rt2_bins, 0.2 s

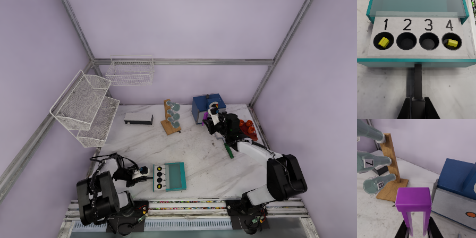R 423 -119 199, 75 58 -33, 61 -79 0, 21. L 142 239 29, 5 -68 -73, -100 -7 0, 14. Camera -120 54 882, 63 -1 -78, -1 -100 1

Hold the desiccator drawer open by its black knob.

0 141 87 132 128 128 111 195 128 128 128 128 128 128 232
